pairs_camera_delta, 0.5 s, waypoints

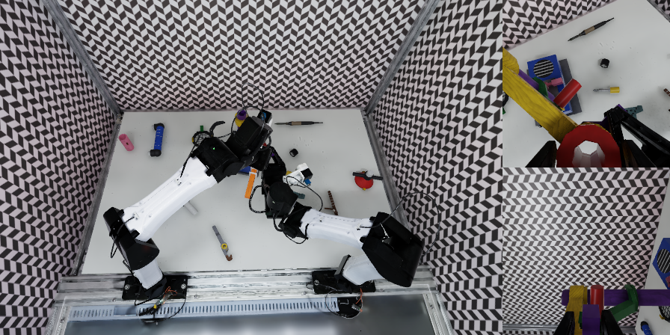R 63 -43 810, -2 -88 48, -3 48 88, 24. L 22 -54 767, 31 -18 93, 88 41 -22, 57. Camera 943, 2 -49 -87

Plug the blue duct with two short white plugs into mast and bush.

R: position x=+3 y=+2 z=+3 rotation rx=-0.3 ry=+1.0 rz=+1.0 grip=+1 | L: position x=+0 y=-2 z=-2 rotation rx=+0.6 ry=+0.4 rz=-0.1 grip=+1
